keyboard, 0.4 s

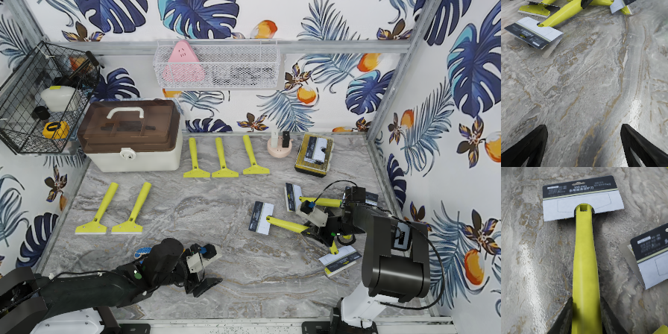R 179 847 422, -66 71 25, 38 3 92, 27. L -103 833 296, 75 59 31, 39 -1 -92, 77. Camera 883, 0 78 63, 100 0 0

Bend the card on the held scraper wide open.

R> a12 r54 s15 q10 l1 x27
